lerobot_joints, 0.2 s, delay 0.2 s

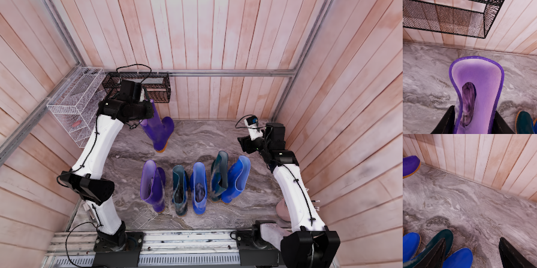R joints 0 67 64 -32 -17 -16, 359 -257 297, 80 30 -52, 39 -92 7, 60. L joints -18 107 129 -68 -6 -20, 455 187 363, 70 -10 -71, 2 -99 16, 39. Camera -125 -46 900, 64 -1 -77, -1 -100 0
{"right_j1.pos": 0.0, "right_j2.pos": 66.9, "right_j3.pos": 64.4, "right_j4.pos": -31.6, "right_j5.pos": -17.5, "right_j6.pos": -16.2, "right_grip.pos": 64, "left_j1.pos": -17.7, "left_j2.pos": 106.7, "left_j3.pos": 128.9, "left_j4.pos": -67.9, "left_j5.pos": -5.8, "left_j6.pos": -19.5, "left_grip.pos": 41}

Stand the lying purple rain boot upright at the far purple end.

{"right_j1.pos": 13.1, "right_j2.pos": 57.4, "right_j3.pos": 70.2, "right_j4.pos": -51.3, "right_j5.pos": 3.9, "right_j6.pos": 10.2, "right_grip.pos": 64, "left_j1.pos": -10.8, "left_j2.pos": 107.4, "left_j3.pos": 124.3, "left_j4.pos": -65.9, "left_j5.pos": -3.3, "left_j6.pos": -14.1, "left_grip.pos": 0}
